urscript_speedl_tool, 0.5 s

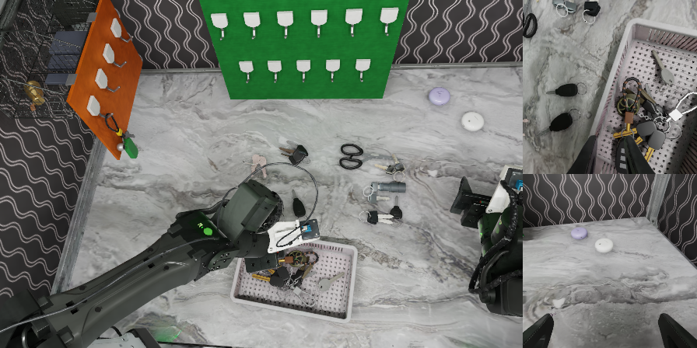R 366 781 343, 22 33 92, 97 4 -25, 90. L -47 758 237, 43 87 22, 14 18 -97, 24. Camera 868, -10 89 45, 99 11 0

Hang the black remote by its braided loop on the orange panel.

speedl(in_tool([0.000, 0.000, 0.000, 0.00, 0.00, 0.00]), a=5) # right
rq_move(0) # right
speedl(in_tool([-0.039, 0.018, 0.060, -0.15, -0.17, -0.05]), a=5) # left
rq_move(187) # left
